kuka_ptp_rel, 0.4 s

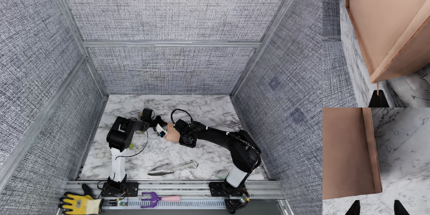R joints 44 101 68 -52 8 61, 252 -95 44, 15 -6 -99, -31 -95 1, 42. L joints -19 121 63 14 44 117, 414 37 35, 27 -83 -48, -26 42 -87, 2. Camera -124 72 881, 64 0 -77, 0 -100 0

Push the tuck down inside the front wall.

R: GRIP(41.8)
L: PTP_REL {A1 -0.45, A2 -0.05, A3 -3.87, A4 8.66, A5 -1.94, A6 0.02}
L: GRIP(0.0)
